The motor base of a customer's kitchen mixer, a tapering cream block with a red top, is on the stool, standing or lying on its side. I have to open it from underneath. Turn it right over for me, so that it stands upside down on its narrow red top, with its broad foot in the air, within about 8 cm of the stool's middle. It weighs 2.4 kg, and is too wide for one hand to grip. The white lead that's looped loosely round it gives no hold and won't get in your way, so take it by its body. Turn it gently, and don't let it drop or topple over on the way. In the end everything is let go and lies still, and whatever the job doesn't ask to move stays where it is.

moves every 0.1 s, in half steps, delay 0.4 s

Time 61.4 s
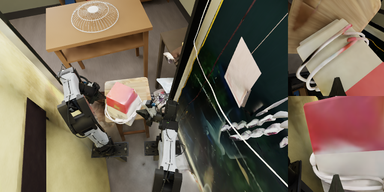C562 R490691325407516532535517592000 L449691346564577507557447563000

R476512515505480504500 L541508487507496480500
R476514511500480504500 L549512482504498475500
R484506504496488502500 L548510483500500475500
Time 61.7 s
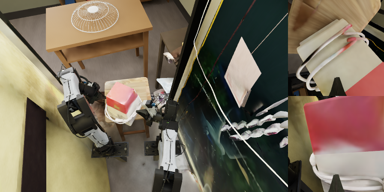C562 R490690326407516532534515593000 L449691346564577507557447562000

R490500503496494500500 L544504485497502479500
R496492505 L539500488497504481500
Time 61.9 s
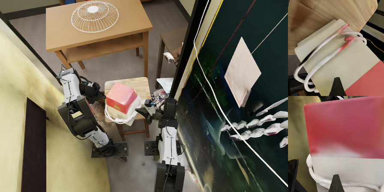C562 R489691328405515528530509595000 L450690346565576510556444561000

R498490505502500499500 L532502487498504488500
R499488507504500498500 L536500487498504483500
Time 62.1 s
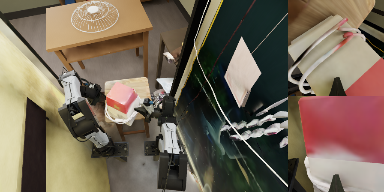C562 R487692329404514523525509596000 L453691345568572511552441562000

R499486510506502499500 L541496487498504480500
R500484512508502498500 L546492488497502479500
